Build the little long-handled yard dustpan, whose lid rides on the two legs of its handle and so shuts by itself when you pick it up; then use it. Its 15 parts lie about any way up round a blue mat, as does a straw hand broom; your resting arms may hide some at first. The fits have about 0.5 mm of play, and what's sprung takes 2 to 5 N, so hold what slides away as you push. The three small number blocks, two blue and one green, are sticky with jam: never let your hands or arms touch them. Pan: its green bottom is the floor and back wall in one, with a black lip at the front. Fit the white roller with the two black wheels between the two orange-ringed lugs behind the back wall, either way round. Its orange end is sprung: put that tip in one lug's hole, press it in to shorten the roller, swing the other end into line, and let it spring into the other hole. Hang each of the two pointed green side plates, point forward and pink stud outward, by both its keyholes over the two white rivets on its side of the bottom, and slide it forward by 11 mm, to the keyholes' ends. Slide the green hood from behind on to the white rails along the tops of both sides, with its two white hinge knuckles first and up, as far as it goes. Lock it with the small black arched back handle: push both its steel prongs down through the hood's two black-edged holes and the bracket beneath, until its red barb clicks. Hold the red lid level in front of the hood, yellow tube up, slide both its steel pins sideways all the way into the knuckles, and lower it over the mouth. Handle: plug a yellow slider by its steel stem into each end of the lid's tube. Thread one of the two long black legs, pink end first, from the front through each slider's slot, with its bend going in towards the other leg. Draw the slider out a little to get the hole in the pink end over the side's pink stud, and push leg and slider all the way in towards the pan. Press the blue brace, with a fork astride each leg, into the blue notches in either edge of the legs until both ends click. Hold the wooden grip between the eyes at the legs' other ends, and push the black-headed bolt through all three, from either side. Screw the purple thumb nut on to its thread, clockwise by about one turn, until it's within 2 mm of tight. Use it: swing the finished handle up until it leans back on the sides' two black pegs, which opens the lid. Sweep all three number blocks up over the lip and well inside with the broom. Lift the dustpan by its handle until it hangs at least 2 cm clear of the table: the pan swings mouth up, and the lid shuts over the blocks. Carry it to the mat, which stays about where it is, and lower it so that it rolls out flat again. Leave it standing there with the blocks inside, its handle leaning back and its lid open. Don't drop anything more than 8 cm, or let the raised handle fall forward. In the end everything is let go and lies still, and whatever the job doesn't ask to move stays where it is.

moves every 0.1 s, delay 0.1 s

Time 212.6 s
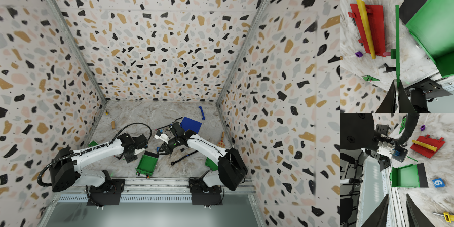C550 R485676317422557474522564574034 L436702325481597516551523417007

R490503491526491511500 L499514481489472498494
R489502491526491511500 L502515482489472497494
R489502492526492511500 L504515482488473498494
R488501492526493512500 L505515483488474498494
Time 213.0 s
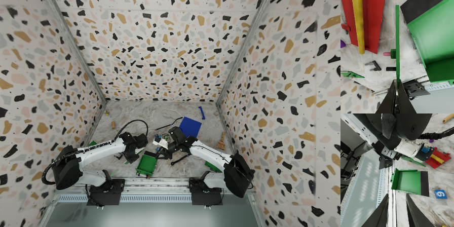C550 R484677310419553476504546589034 L438705320485599504574514434007

R488501492526493512500 L505514483488476498494
R487501492526494513500 L505512484489477498494
R486502492526495514500 L503511484489479499494
R485503491526496514500 L502511484488480500494
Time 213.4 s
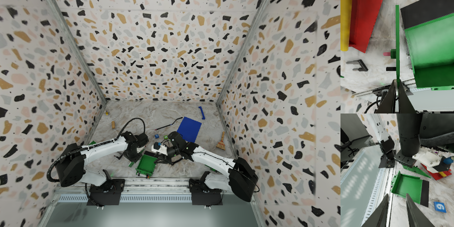C550 R482678303415548478489525596034 L443708317493600495588504452007

R483504491526499515500 L500511484488482501494
R481503492526501516500 L499510484488484502494
R480505494523504515500 L497509484489487503494
R479504498520507515500 L496509485490489503494
